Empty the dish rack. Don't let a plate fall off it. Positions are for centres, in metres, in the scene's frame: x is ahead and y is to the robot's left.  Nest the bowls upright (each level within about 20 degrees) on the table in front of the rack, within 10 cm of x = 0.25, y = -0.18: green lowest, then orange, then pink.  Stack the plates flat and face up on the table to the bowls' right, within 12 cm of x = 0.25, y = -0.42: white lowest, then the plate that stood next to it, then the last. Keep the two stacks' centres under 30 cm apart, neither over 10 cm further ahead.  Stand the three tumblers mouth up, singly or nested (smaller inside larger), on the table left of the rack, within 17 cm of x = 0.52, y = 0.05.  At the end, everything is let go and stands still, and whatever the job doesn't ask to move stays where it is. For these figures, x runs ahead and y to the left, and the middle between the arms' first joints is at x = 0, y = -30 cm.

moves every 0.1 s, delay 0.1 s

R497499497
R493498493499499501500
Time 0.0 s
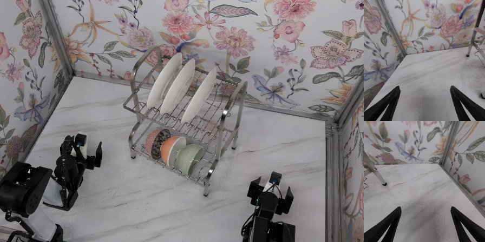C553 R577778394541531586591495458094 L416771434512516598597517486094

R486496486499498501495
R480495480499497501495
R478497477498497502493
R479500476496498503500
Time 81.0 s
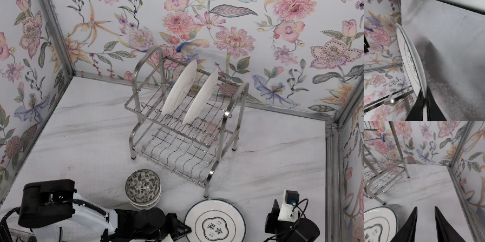C553 R573754366513537592599501486032 L506786356583554517449584481005

L492524500498500504506
L492523500498500504500
L492522500497500505514
L492522500497500505505
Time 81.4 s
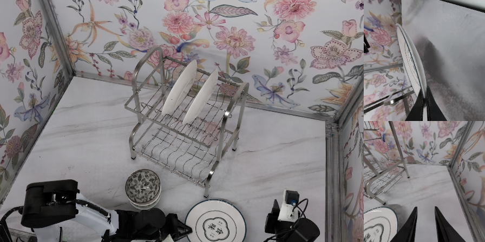C553 R573754366513537592599501486032 L507785356584551517452586482009

L490525500497500507510
L488529500497500510505
L486531500497499511505
L485533499497500512500
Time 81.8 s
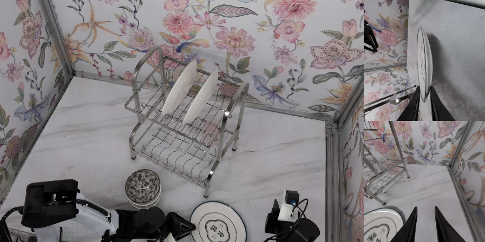C553 R573754366513537592599501486032 L509783356586547517456588482019

L485533499497500512500
L485534499497500512500
L486533499497500512500
L486532498497500512500
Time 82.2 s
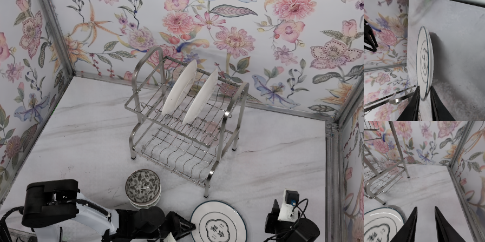C553 R573754366513537592599501486032 L508784357586548517455587481019

L487528498497500511500
L489520498498500508500
L492512499498499505500
L496506499
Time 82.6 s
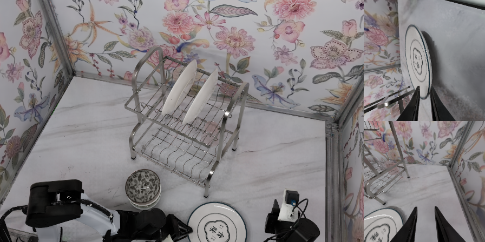C553 R573754366513537592599501486032 L505791356581556516447583480019

L498502500
hold
hold
hold
